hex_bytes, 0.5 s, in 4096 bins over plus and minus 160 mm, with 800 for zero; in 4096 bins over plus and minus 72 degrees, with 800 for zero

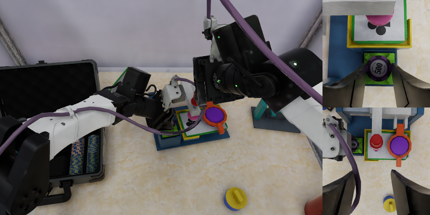R 123 415 363, -17 70 69, 97 1 23, 51. L 38 602 404, 80 57 19, 23 1 -97, 38. Camera 719, 1 79 61, 100 -2 0

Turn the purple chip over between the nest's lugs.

8007F780C8067FC7F769D76D80784B7F8809806FFF
